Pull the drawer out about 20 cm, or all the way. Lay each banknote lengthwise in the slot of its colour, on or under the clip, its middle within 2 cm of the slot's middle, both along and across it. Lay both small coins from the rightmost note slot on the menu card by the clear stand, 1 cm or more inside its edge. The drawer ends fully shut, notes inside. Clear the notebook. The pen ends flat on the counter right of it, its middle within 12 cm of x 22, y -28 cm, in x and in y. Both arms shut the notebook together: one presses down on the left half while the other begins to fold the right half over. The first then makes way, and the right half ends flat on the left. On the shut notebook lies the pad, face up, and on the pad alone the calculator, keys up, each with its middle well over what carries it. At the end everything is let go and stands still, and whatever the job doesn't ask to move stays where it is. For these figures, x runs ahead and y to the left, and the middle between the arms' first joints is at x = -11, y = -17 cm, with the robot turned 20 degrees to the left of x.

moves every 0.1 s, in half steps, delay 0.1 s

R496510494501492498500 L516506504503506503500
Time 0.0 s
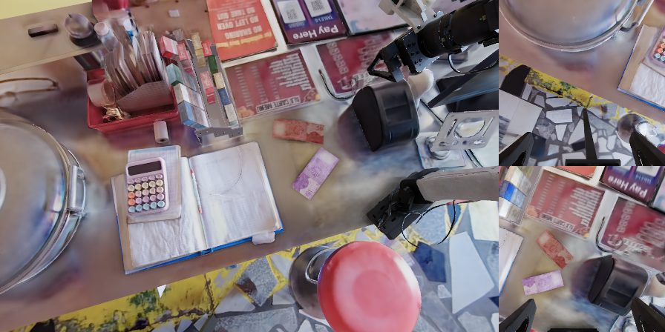C573 R571618344471589534579502561094 L395619208473590535579500561094

R492518486500486494500 L532510506505512508500
R481544467501466487500 L575522512512530520500
R469558447503446480500 L612520520522546532500
R458580430504426474500 L650526528530564544500
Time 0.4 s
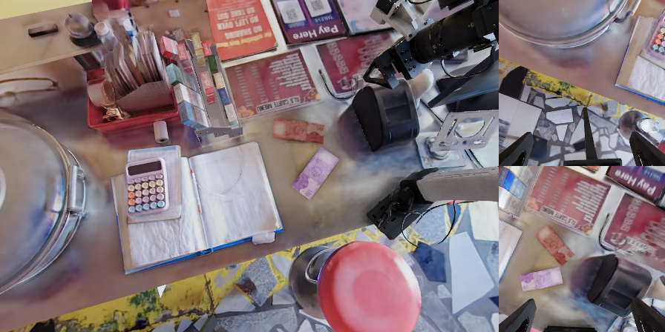C573 R569624342472591530574500568094 L403625209475589538584501554094

R454590424508412469500 L664528536538572551500
R452598424509406467495 L667532545542574553495
R453600426509402467495 L663534550543568551495
R453598428509402467495 L656530552547560550495
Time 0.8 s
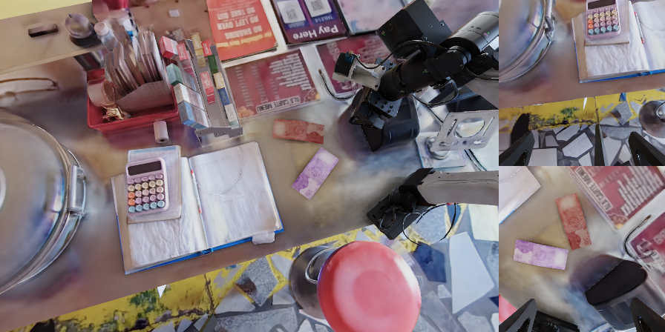C573 R561640328477596516536493593091 L436635211482576562598517507091

R452600430509402467500 L651528554550552547500
R452604430509402467500 L644524554554544542500
R452610430507404466500 L647518559558542538500
R454610431505404465500 L650524562556540537500
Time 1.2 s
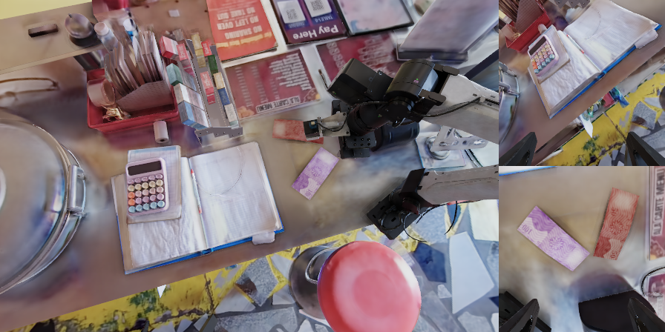C573 R553657315488599509484489598088 L466647216498563578583544466088

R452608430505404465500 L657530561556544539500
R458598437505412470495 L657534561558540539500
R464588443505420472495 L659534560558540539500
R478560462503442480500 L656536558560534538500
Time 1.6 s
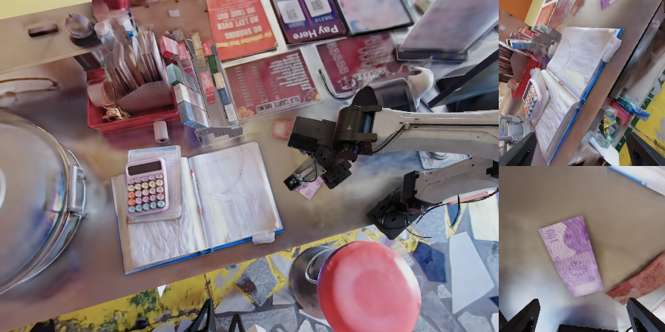C573 R544675302502600507438495579085 L489664222505551586554571455088

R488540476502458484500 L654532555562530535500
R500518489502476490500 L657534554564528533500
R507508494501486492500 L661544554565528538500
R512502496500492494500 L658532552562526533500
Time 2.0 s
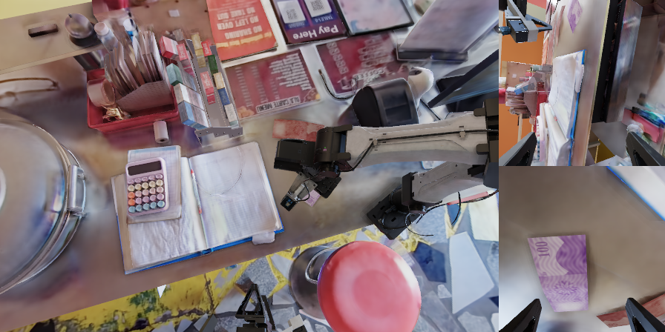C573 R541681299505599509424498565084 L509682228509537592519590462088

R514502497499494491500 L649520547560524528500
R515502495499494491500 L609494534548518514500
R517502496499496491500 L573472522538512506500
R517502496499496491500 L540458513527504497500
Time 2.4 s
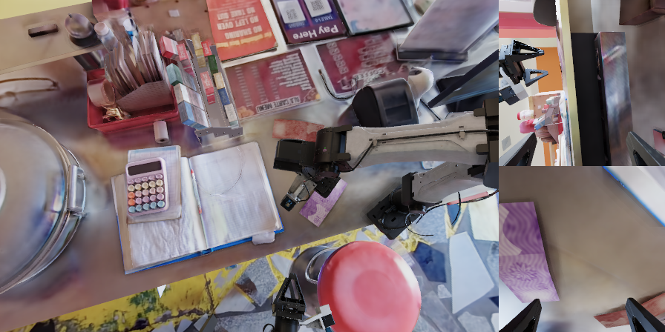C573 R540681299504599510423497563084 L529695235518520596495598481088

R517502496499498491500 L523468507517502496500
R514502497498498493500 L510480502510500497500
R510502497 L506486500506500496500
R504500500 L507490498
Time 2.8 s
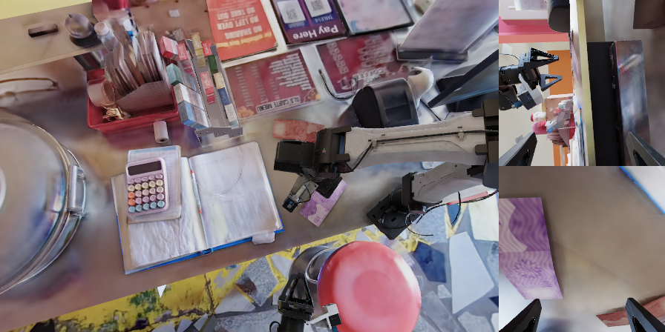C573 R542681298507599510422499562084 L532691236519512597494599489088

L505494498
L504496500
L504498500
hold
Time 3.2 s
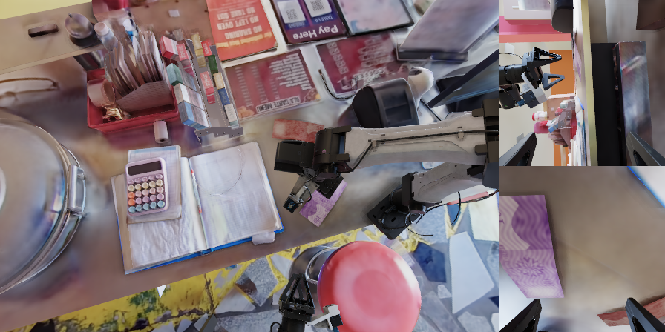C573 R542681298508599510421500562084 L533690236519510598496599490088

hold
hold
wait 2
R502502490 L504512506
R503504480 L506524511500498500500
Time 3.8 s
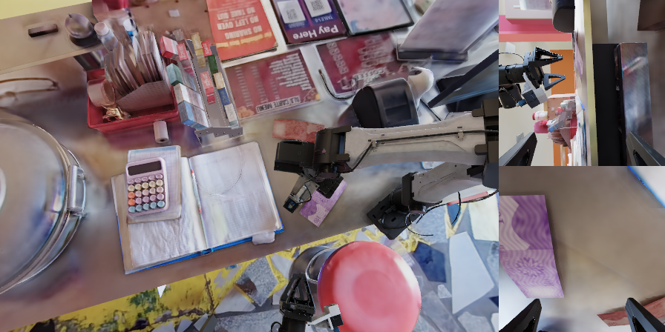C573 R542681298508599510421500562084 L533690236519510598497599491088

R513512443 L516554530502494501500
R523518412500500500500 L521576547504490501500
R525530396 L529602563506486500500
R519534396501506509500 L524614576508482501500
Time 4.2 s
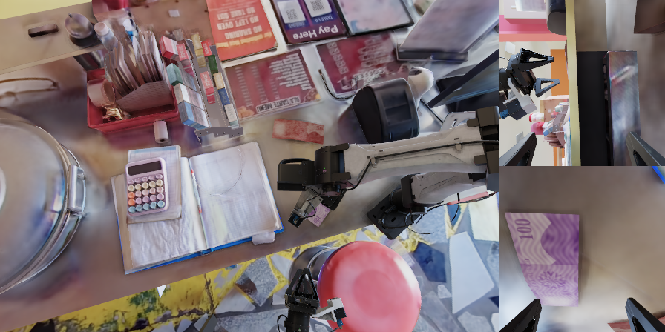C573 R546685289512599511418504557084 L538700239518509598497600492088

R503542432499510513500 L521608583508484501500
R492550465497512514500 L517596584508484501500
R483538489495514513500 L507560588506490502500
R481526493496512511500 L498534594503492503500
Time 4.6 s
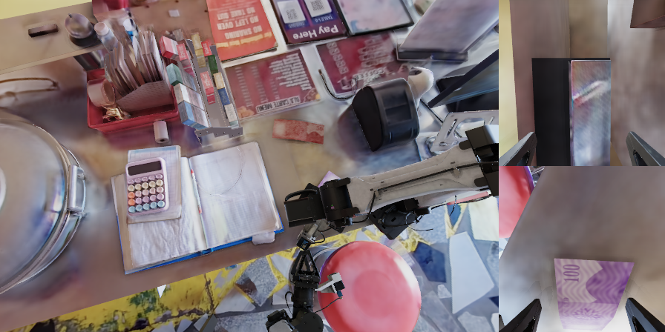C573 R550691278511599512417502556084 L543718252510504599500600496088

R481512493496508509495 L490516586500498506500
R483506494495508509495 L492510581497502507500
R490506494496506505490 L497512552495506509500
R491504495496506505490 L504518529495506509500
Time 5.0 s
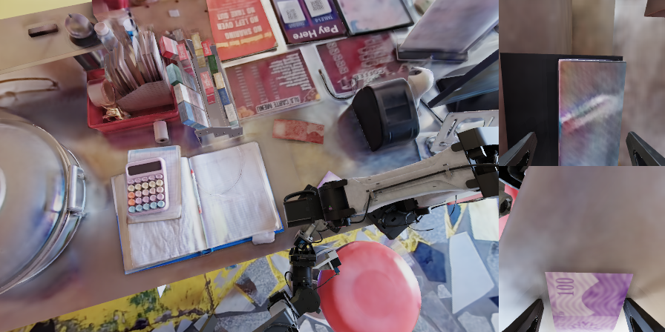C573 R548693278509599512418501558078 L540719266504501600502600499088

R491504495496506505490 L506518513495506509495
R493504495496504505490 L506516507495506507495
R493504497496504505490 L505514504495506507490
R493504497499502504492 L503512503496506505490
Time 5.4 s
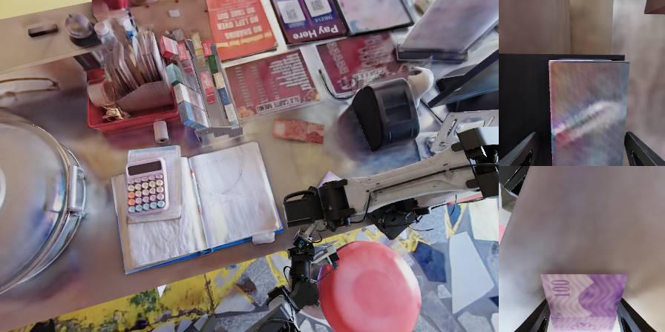C573 R548693278509599511419501559065 L540720268504502600500600498082

R494504498499502504493 L503512503496504505490
R494504498499502504495 L500512504496504505490
R494504498499502504505 L501510503498504506490
R496504499 L502506501499502504490
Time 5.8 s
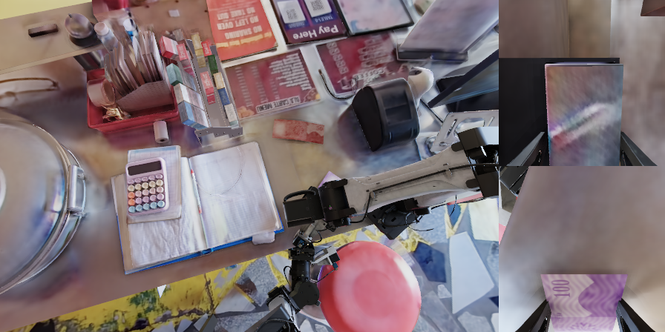C573 R548693278509599511419501559063 L541721268506503600499600497066

R496504499 L500504500499500502490
R496504499 L497504501499500502490
R496504499 L497502501500500500490
R496504499 L497502501500500500495
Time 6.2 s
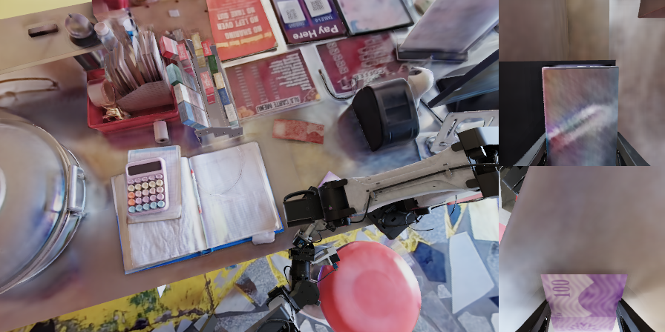C573 R548693278509599511419501559063 L541721268507503600498600497060

R496504499 L497502501500500500495
R496504499 L497502501500500500495
R496502499 L497502501500500500505
R491480490
R485456483
R467430470497486503500
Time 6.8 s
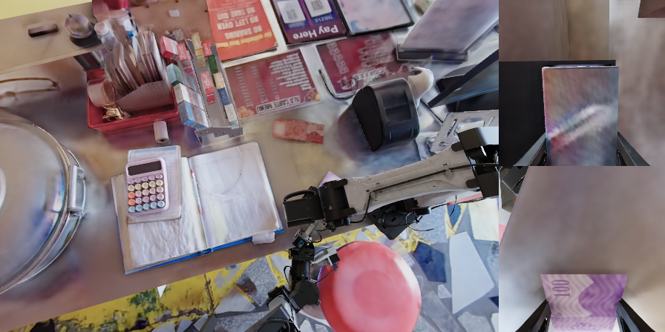C573 R548693278509599511420500560063 L541721268507503600498600497060

R451404462497470503500
R441404453496442499500 L500502496
R443414454498418493500 L501502492
R454442441501408487500 L512502453
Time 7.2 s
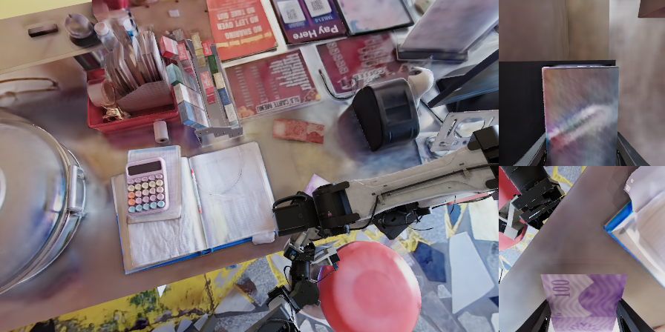C573 R535681271499600509412495548063 L541721268507503600498600497060

R464462428501406486500 L522502416
R480482402501416487500 L530502368
R487494384502428490500 L541502327
R500512363502442490500 L547502306
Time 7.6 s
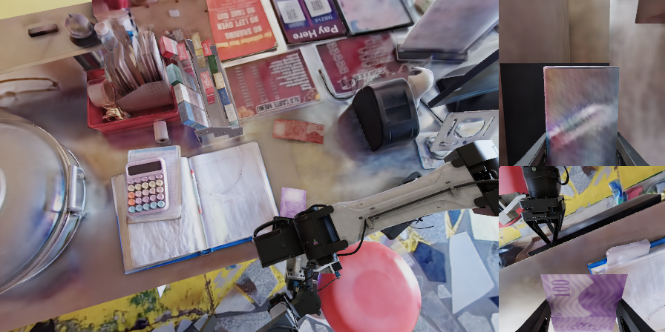C573 R526676258497600508400497508063 L544721259508502600499600498060

R505524348501456492500 L548500304497496503500
R510532341500466494500 L543500311497496503500
R510536341500474496500 L544500315497496503500
R506528363501482498500 L540498331499496504500
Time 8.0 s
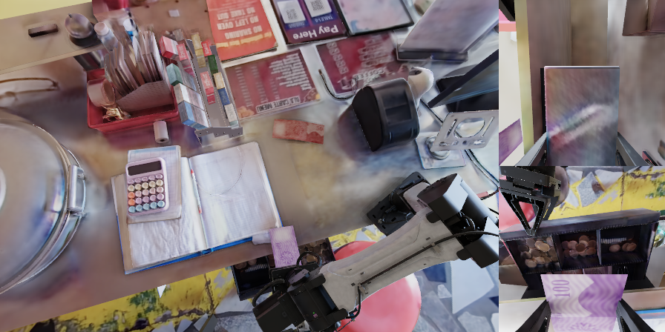C573 R526683232498600508402500482063 L552721231508502600499600498060

R504520386501488498500 L535498344499496504500
R504506433501494498500 L527498382499494504500
R507496466 L518498415498494506500
R511490494 L508498452498494506500
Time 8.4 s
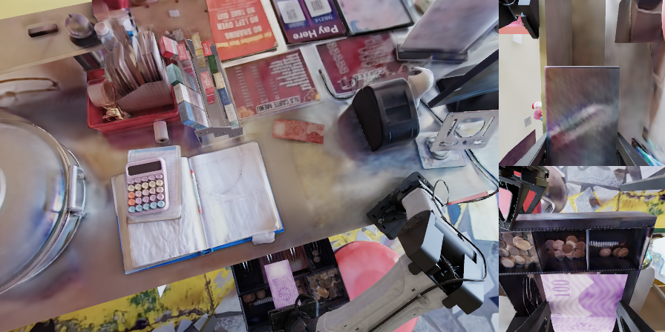C573 R525688214497600506403498474063 L557721210508502600500600498060

R500500500500500500500 L500500500500500500500
R500500500
hold
R506498500 L501500496
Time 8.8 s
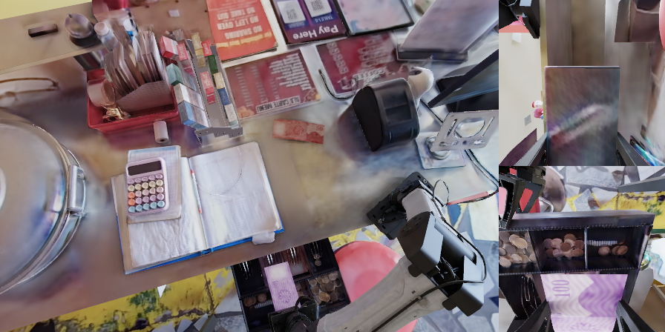C573 R525689213496600505403497475063 L558721209508502600500600498060

R506498502 L501500496
R507498503 L501500496
R507498503
R507498503
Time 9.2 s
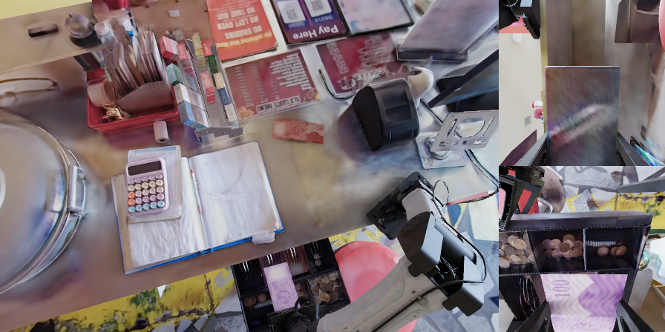C573 R525689212496600505403497475063 L558721209508502600500600498060

R506508507 L501500496
R505518508
R502550516504498495500 L500498496500498504500
R500580522506496496500 L498498493500498506500
R494604532506494496500 L498496495500498506500
R486612537503492497500 L498498495500498506500
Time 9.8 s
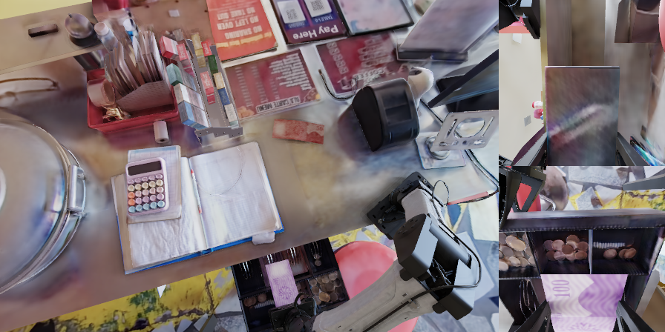C573 R526696215499600507403501475063 L558721209508502600500600498060

R469584557500494500500 L498498495500498506500
R460556570499494504500 L498498495500496506500
R457530578495494507500 L498498495500498506500
R458518576495492507500 L498498495500498506500
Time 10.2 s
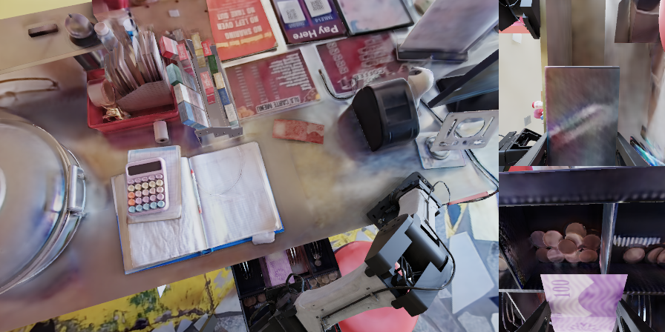C573 R524711226503599510403505476063 L558721209508502600500600498060

R465506557497490507500 L498498495500498506500
R468494537496490509500 L498498495500498506500
R480494524497492507500 L498498495500498506500
R486492518500492506500 L498498495
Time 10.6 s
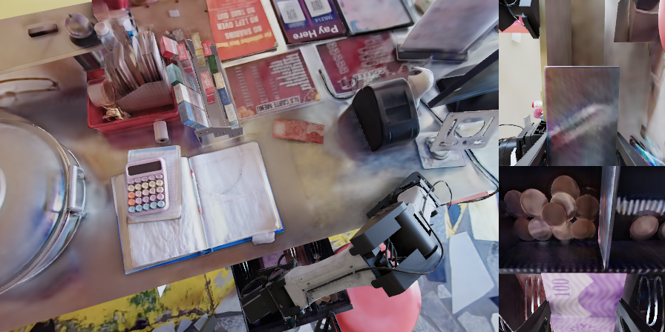C573 R520714235502600509403504475063 L558721209508502600500600498060

R489490513499494504515 L498498495
R491488507499496504515 L499498497
R492486505499496504510 L499496497
R493486502 L499496497
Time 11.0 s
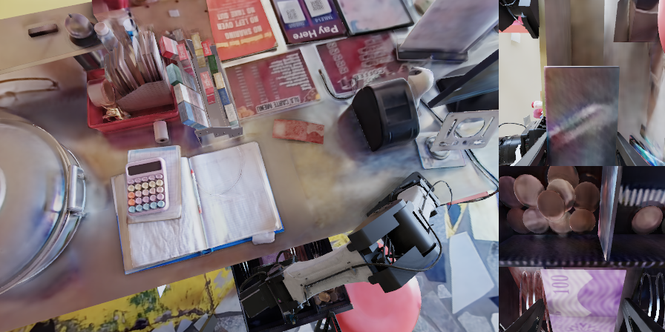C573 R520715236501600509404504474077 L558721209507503600499600497060

R496486500 L499496497
R494486500 L499496497
R494486500 L499496497
R492486499 L499498497
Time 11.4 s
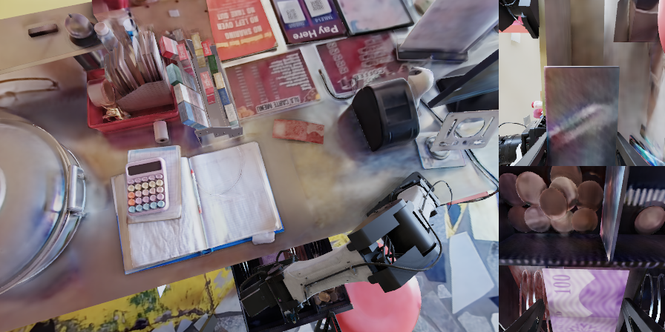C573 R520715237501600509404504472077 L558721209507503600499600497060

R494486500 L499498497
R498490499 L499498497
R506466496 L499498497
R514440492 L499498497
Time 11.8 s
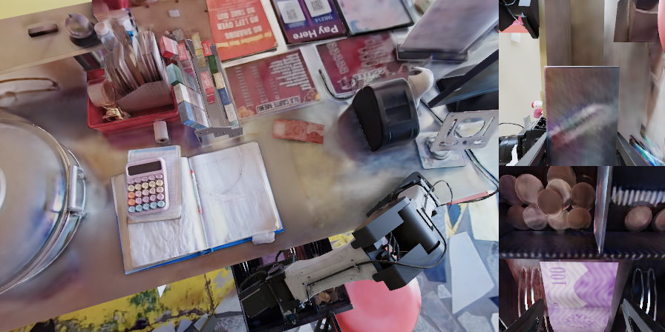C573 R519712236499600508404501472077 L558721209507503600499600497060

R552438509499500497495 L499498497
R589448526497502497495 L499498497
R631478544497502492490 L499498497
R640498543494502493490 L499498497
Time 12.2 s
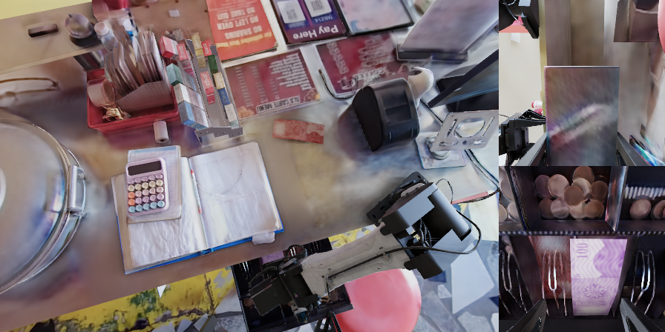C573 R527703240499600507404501472072 L558721209507503600499600497060

R624508535491502496490 L499498497
R604508525489502500490 L499498497
R567506509488502504490 L499498497
R543506500490502503490 L499498497
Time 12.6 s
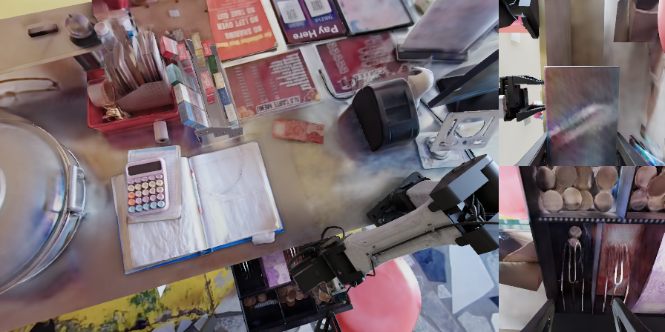C573 R549702250502600506404504471056 L558721209507503600499600497060

R516506491493504502490 L499498497
R507506488494504500490 L499498497
R502506488496504499492 L499498497
R504506489 L499498497
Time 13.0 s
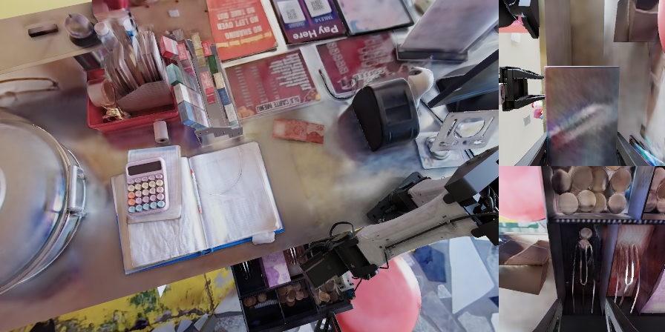C573 R552702250500600503404501471042 L558721209507503600499600497060

R505506491 L499498497
R505504491 L499498497
R505504493 L499498497
R504504495 L499498497
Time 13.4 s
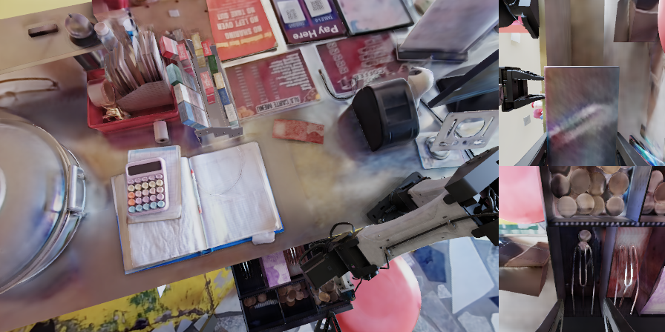C573 R552702250500600502404501472040 L558721209507503600499600497060

R503504497 L499498497
R503504499 L499498497
R502504501 L499498497
R499504502 L499498497
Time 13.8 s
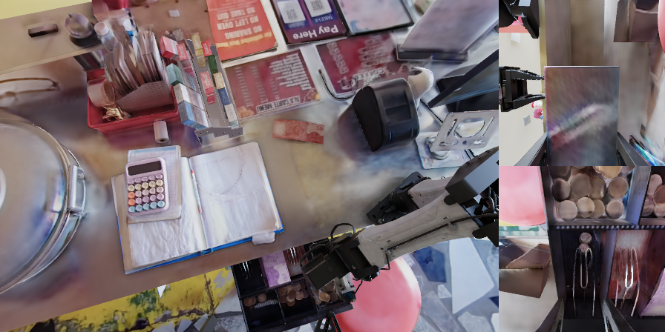C573 R552702249501600501404501473040 L558721209507503600499600497060

L499498497
L499498497
L499498497
L499498497
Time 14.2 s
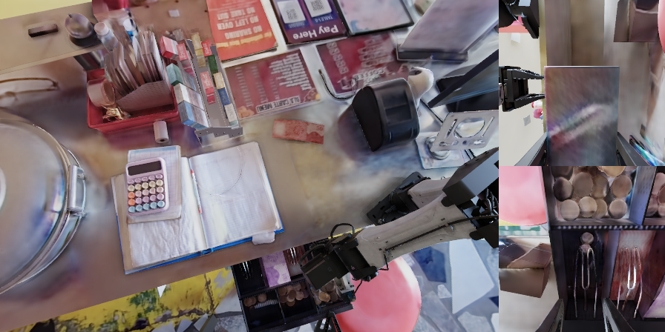C573 R553703249502600502404502473040 L558721209507503600499600497060

L499498497
R498504495497498501500 L499496497
R498510493 L499498497
R500528483493500502495 L499498497
R503544475491500501495 L499498497
R509562467487500499492 L499498497
R511574461486500499492 L499498497
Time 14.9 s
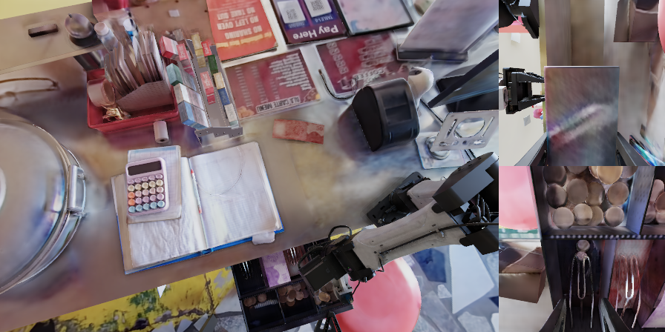C573 R552707247501600499404501472034 L558721209507503600499600497060

R506580462487500501493 L499498497
R501582464489502502500 L499498497
R497570473492502505500 L499498497
R495556481493502506500 L499498497
